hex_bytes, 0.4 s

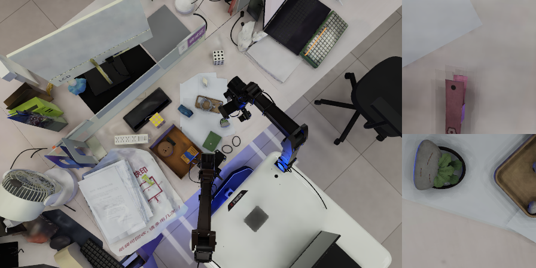R 165 1139 273, -15 99 -9, -52 0 85, 87. L 50 1245 -5, 11 98 18, 78 3 -62, 40. Camera 1279, 0 99 13, 100 0 0

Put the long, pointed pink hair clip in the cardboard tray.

80080080080080080000080A8048838008008008A1
